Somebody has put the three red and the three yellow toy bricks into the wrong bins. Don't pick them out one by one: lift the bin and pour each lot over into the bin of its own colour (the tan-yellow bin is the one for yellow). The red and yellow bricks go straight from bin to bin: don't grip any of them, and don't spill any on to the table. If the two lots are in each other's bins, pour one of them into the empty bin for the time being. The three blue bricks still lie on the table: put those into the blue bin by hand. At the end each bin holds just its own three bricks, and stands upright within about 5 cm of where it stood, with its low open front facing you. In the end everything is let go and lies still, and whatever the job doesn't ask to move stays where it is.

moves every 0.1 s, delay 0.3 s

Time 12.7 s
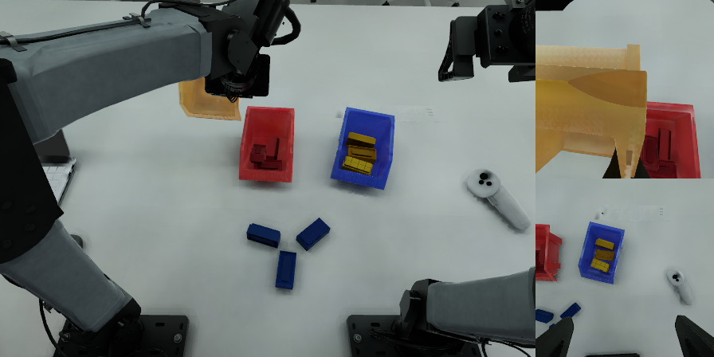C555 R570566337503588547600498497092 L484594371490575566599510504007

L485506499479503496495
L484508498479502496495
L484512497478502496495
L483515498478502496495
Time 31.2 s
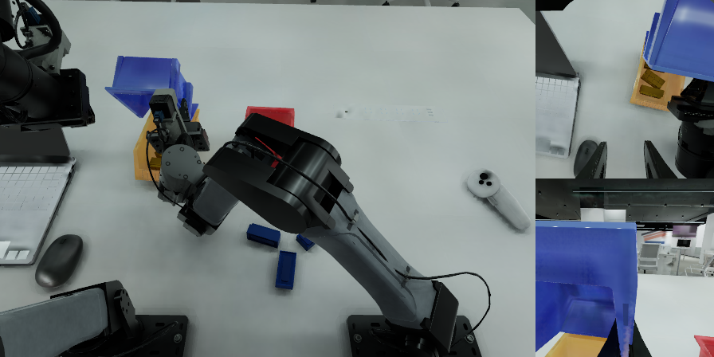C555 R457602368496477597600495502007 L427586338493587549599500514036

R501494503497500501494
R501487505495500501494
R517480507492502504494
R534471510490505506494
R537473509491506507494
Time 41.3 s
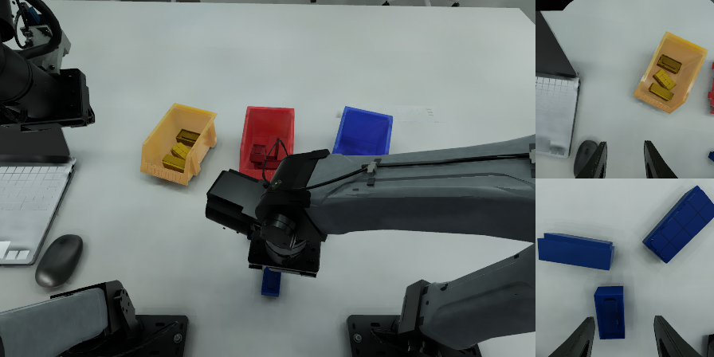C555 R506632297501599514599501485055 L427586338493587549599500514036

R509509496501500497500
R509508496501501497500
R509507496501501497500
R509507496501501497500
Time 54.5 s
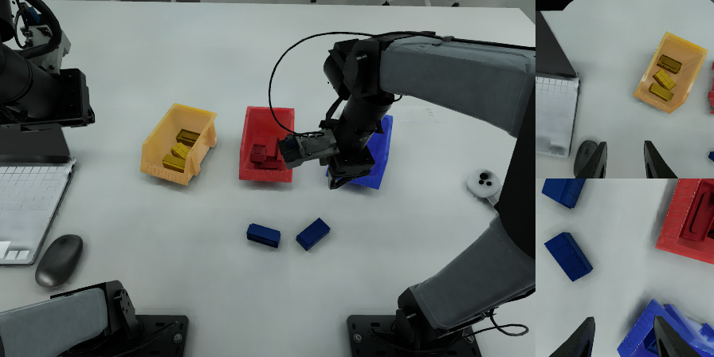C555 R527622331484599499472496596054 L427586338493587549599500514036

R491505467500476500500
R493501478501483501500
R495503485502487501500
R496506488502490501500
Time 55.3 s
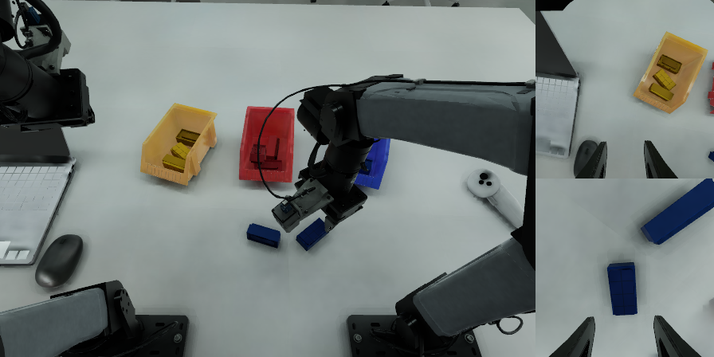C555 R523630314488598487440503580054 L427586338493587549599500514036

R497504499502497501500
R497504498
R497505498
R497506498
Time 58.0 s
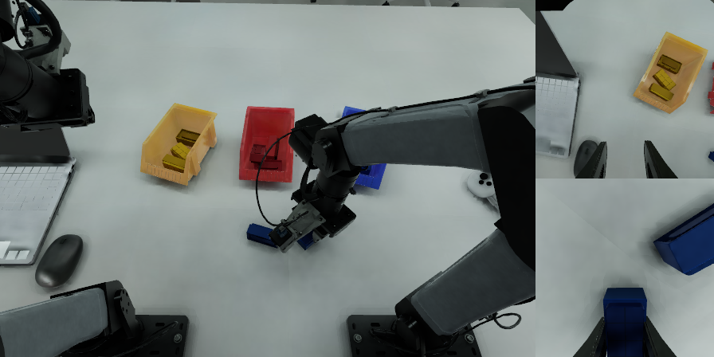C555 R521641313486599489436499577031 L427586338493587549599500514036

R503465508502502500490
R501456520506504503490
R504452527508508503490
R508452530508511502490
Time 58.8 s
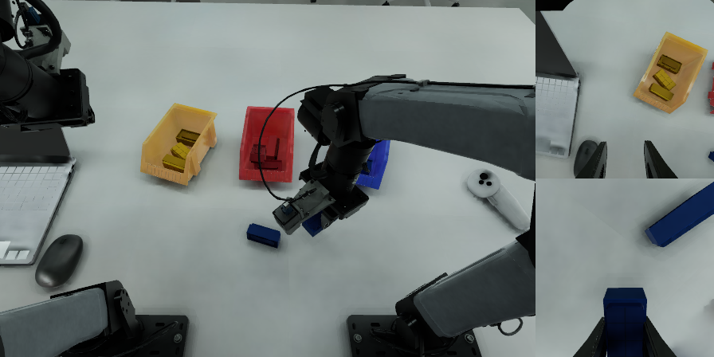C555 R523626316486598489442501581031 L427586338493587549599500514036

R502489510504503500490
R502489510504503500490
R502491509504502501490
R502494505503502500490
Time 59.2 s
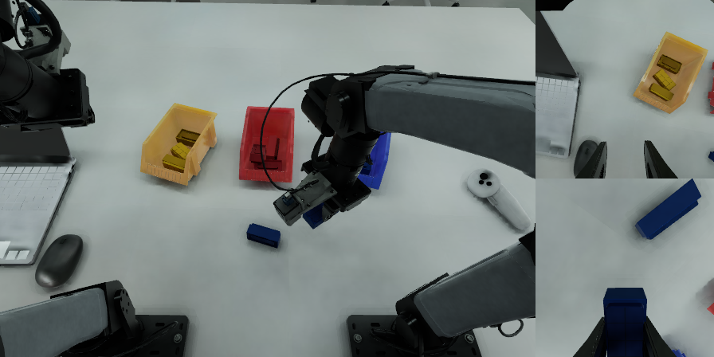C555 R524625316486599490443500582031 L427586338493587549599500514036

R501497502
hold
hold
hold
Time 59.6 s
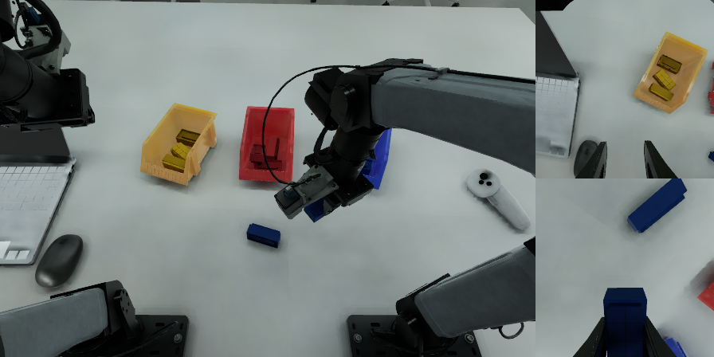C555 R524623318486599494445497583031 L427586338493587549599500514036

hold
R500498511502503501490
R500495523505507502490
R503492534507513503490
R506492540506517502490
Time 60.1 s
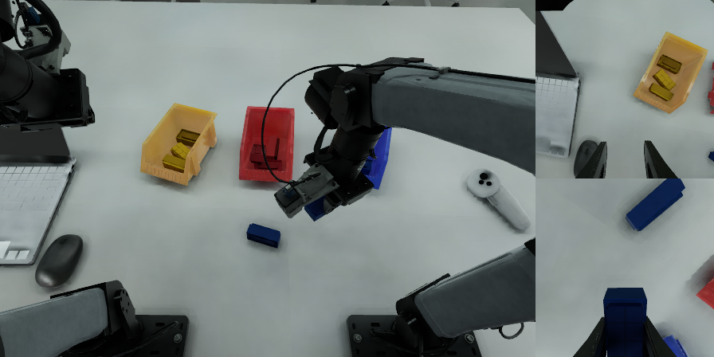C555 R524622319486599494445497584031 L427586338493587549599500514036

R506498528503513501490
R508499528503514501490
R511496531504517501490
R509496529504515501490
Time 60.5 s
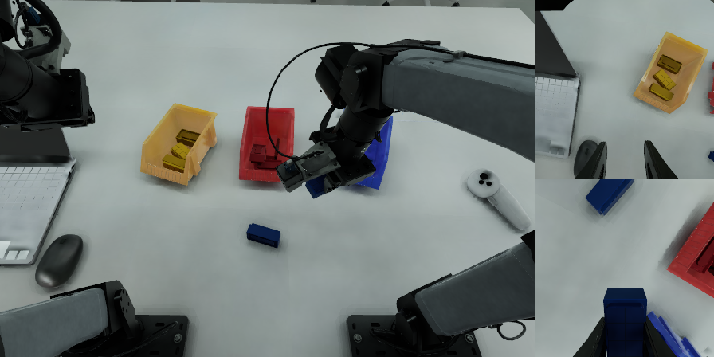C555 R526618330482598506458487590031 L427586338493587549599500514036

R512497530503517501490
R516499532503519502490
R514501527502515501490
R517502527502517501490
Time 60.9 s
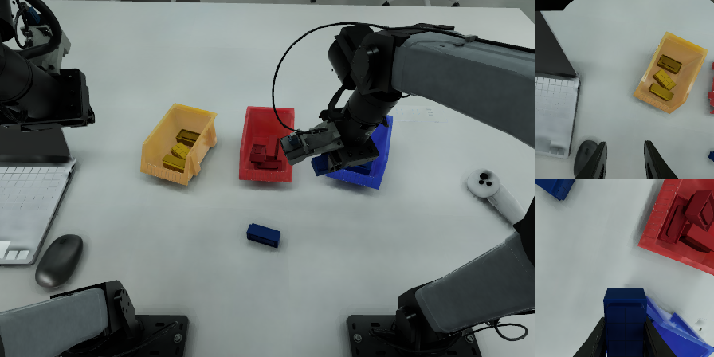C555 R529615338482597514473481594031 L427586338493587549599500514036

R520503530502519502490
R517504526501516501490
R520507525500517501490
R523510527500519502490
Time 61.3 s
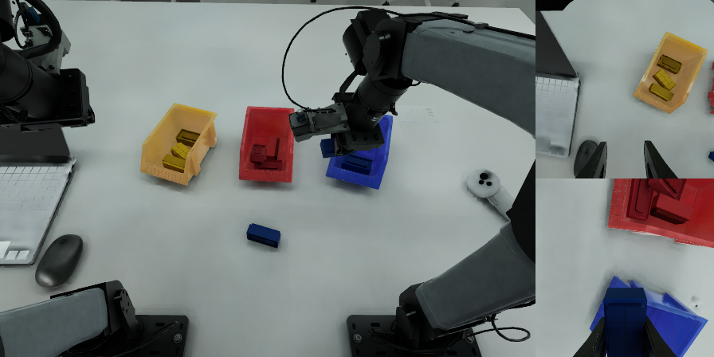C555 R534613348484596523492476597031 L427586338493587549599500514036

R520510522499516501490
R523514521498517501490
R526516523498519502490
R522515520498516501490
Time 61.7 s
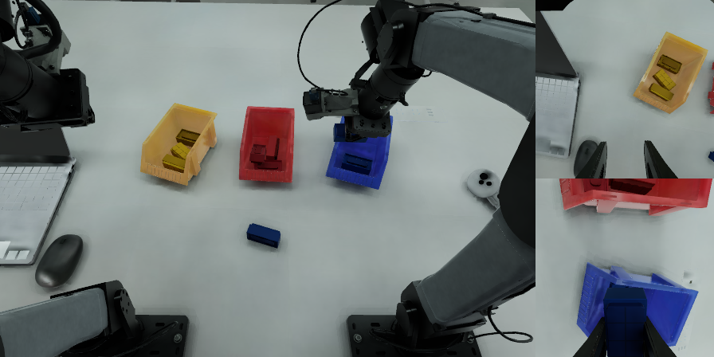C555 R542613356487596527510474596031 L427586338493587549599500514036

R517524520498511501490
R513531523499507501490
R511530519498505501490
R508534517497501501490
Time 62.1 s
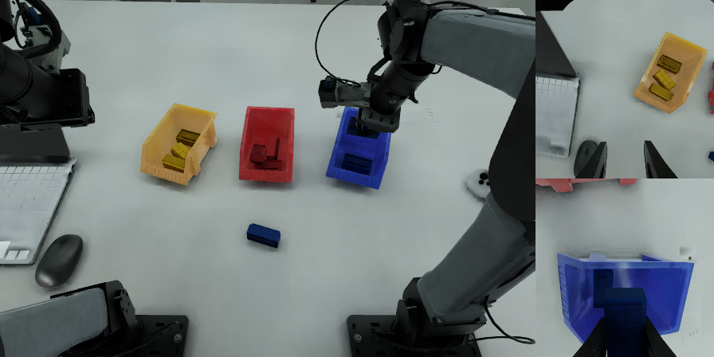C555 R548616361491595528525475593031 L427586338493587549599500514036

R504536521499498501490
R502531516499497501490
R501537504496497502490
R499541498495497502490
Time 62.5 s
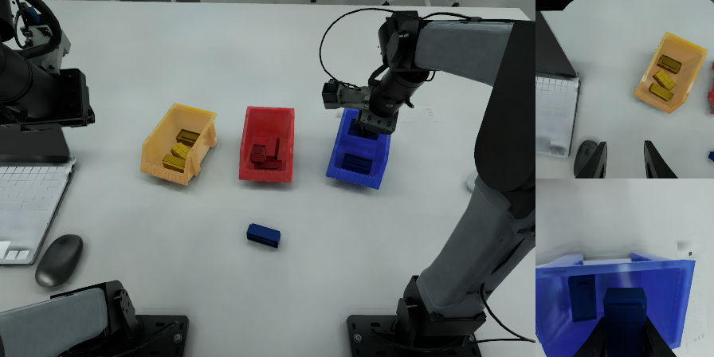C555 R552624369492595530530474592031 L427586338493587549599500514036

R499542494494497502490
R498547488492497502490
R499546489493498502490
R498537489494498502490
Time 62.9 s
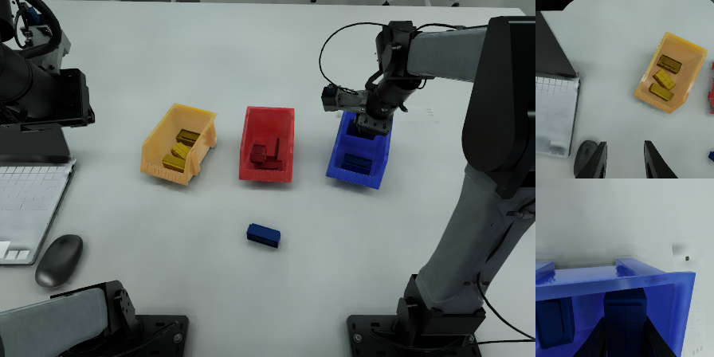C555 R552631372491595530529473592031 L427586338493587549599500514036

R498530487494498502490
R498523488495498502514
R498520489495498502514
R498520488495498502512
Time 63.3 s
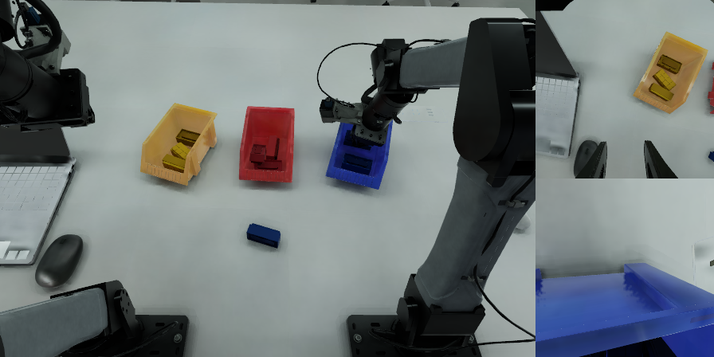C555 R553638372491595529529475592031 L427586338493587549599500514036

R498520489495498502500
R498517491495498502500
R498515491495499501500
R497505497496499501500
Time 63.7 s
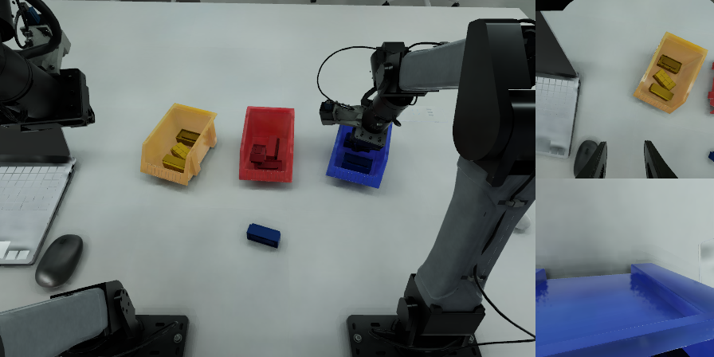C555 R553639372490595529528475593043 L427586338493587549599500514036

R497496502496499501500
R495476501498499501500
R494458499502499501500
R488448485503500500500
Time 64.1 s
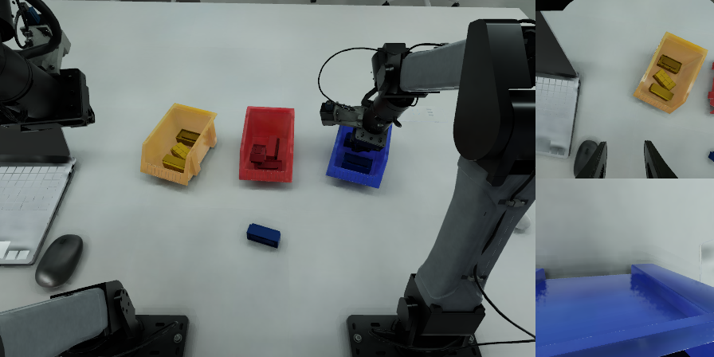C555 R553639372490596527528477593043 L427586338493587549599500514036

R483438473505500499500
R468434474509500500500
R457442474509500501500
R455459479507502503509
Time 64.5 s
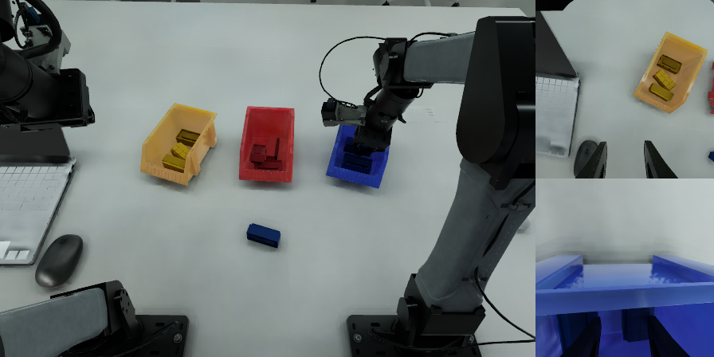C555 R551630364489597520527484595043 L427586338493587549599500514036

R458471484506503504509
R461476487505504504505
R473481490504504503500
R473482487504504503506
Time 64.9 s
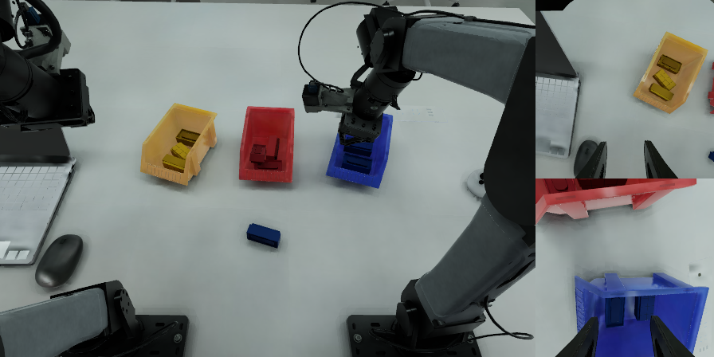C555 R536616357485595527525477594052 L427586338493587549599500514036

R470483484504504504506
R462482480504503505500
R472483486504503504500
R474487483503503504506
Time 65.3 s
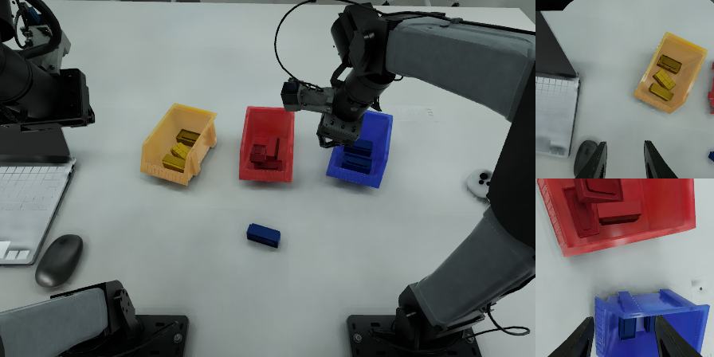C555 R526614353482594527526478594058 L427586338493587549599500514036

R473491479501503504506
R467493473500503504500
R475491480501503503500
R479495478500504503500
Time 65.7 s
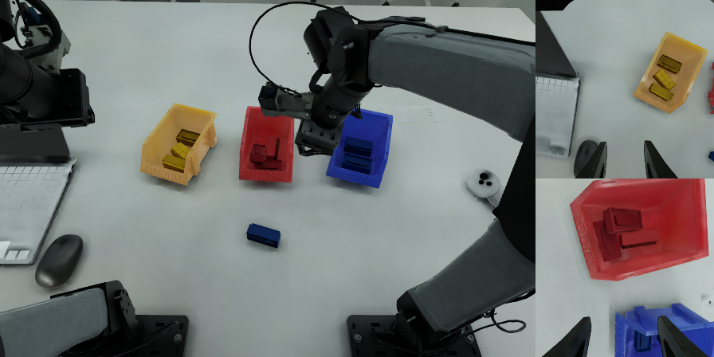C555 R516613347478594526526480594063 L427586338493587549599500514036

R480498475499504502500
R476502469498503502500
R481499477499503502500
R485501476499504501505
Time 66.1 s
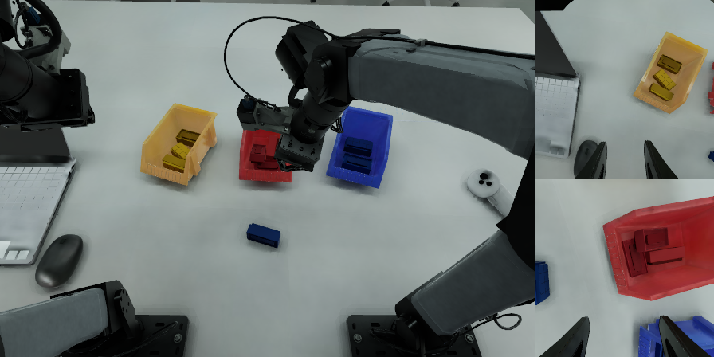C555 R507615339476595521526485595063 L427586338493587549599500514036

R486505473498504500505
R485510467496503498500
R489504478498503499500
R493506478497504498500
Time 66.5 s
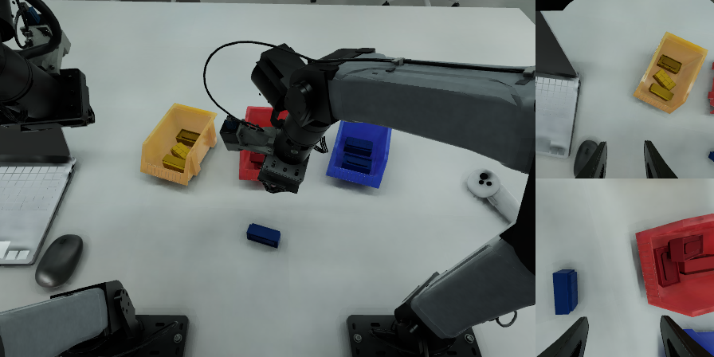C555 R501619329477596515526491596068 L427586338493587549599500514036

R496511474496504496500
R497513473495504495500
R498515477496504496500
R499515483497505497500
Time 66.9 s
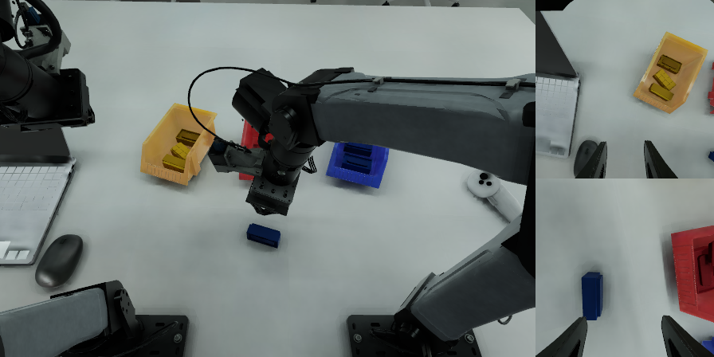C555 R498623321479597509526496596068 L427586338493587549599500514036

R499516485498504497500
R498511490499503498500
R498510494
R498509497
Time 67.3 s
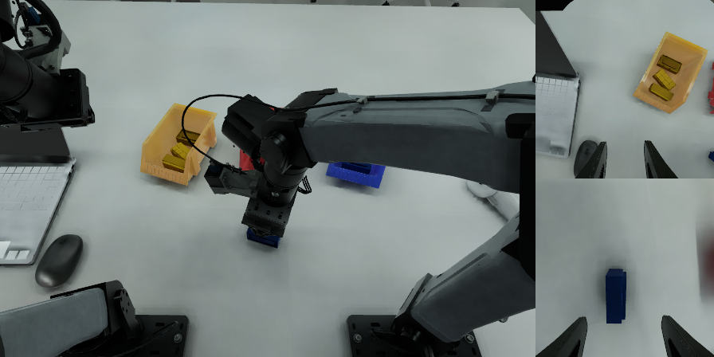C555 R498628314483598504529501596068 L427586338493587549599500514036

R499509498
R499508498
R498508498
R499508498
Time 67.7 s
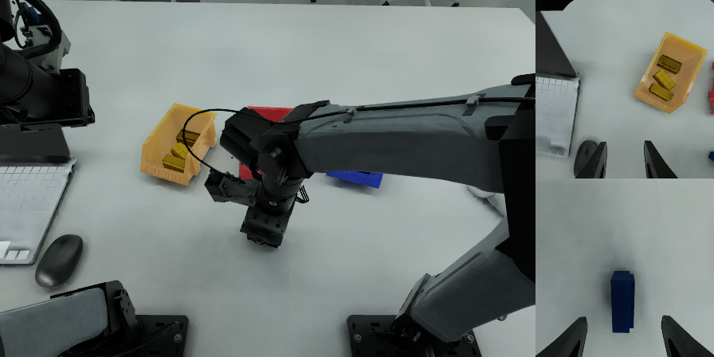C555 R497632313483599503530502595068 L427586338493587549599500514036

R499506498
R499503499
R498501499
R498500499
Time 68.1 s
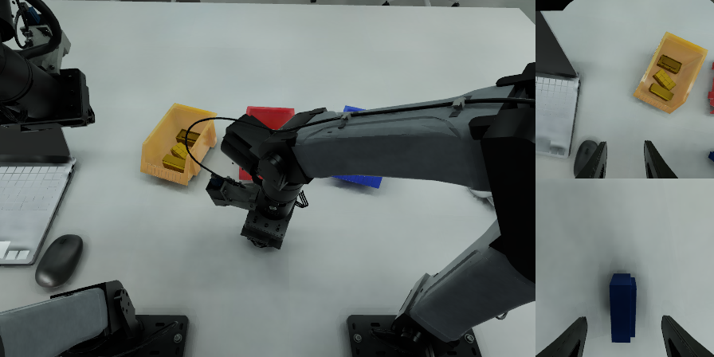C555 R498635312484599503530502595068 L427586338493587549599500514036

hold
R498500499
hold
hold
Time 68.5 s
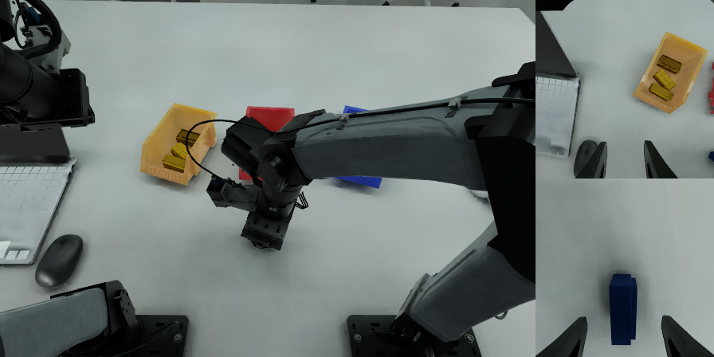C555 R497635312484599503530502595068 L427586338493587549599500514036

hold
hold
hold
hold
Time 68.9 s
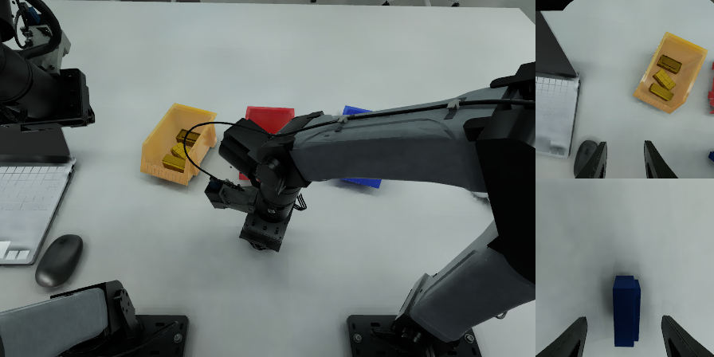C555 R497635312484599504530501595068 L427586338493587549599500514036

R499506502501501500482
R498513503501502499482
R500520502500502499491
R502523500
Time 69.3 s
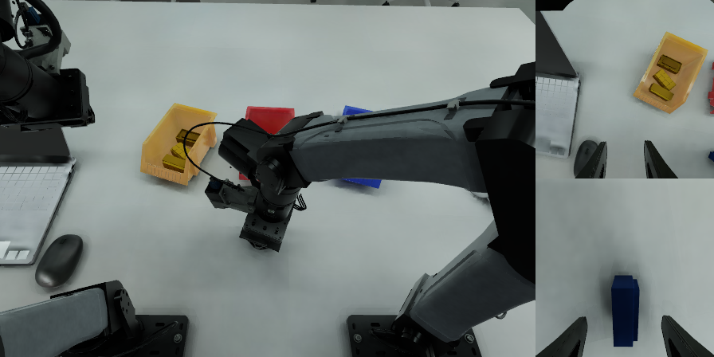C555 R497635313483598505531500595059 L427586338493587549599500514036

R503516499499501498460
R503507499499500498460
R501502500500500500471
R500501500500500500479
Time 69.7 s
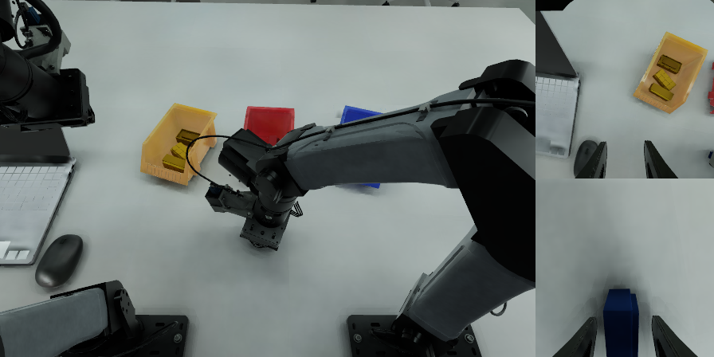C555 R496642313484599506532500595029 L427586338493587549599500514036

R501501500500500500479
R501501500500500500479
R500486502
R499471503501500502490
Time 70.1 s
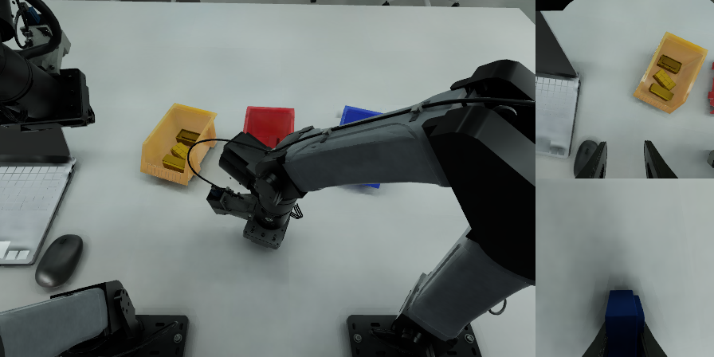C555 R497642313485599506532500595022 L427586338493587549599500514036

R502461507501502502490
R502452514503503504490
R503445523504505506490
R509444528505507506490
R504457524505504506490
R498471517505501506490
